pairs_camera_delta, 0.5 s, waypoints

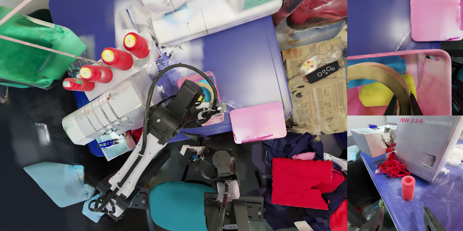R 35 96 814, -83 -40 40, 36 -92 -17, 53. L 98 -19 742, 55 -9 83, 15 99 1, 16. Camera 839, -24 10 -97

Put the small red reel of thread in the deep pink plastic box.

R: position x=-49 y=-29 z=+25 rotation rx=+0.0 ry=+0.1 rz=+1.0 grip=-3 | L: position x=+5 y=+0 z=+22 rotation rx=+0.3 ry=+0.1 rz=+0.0 grip=-16
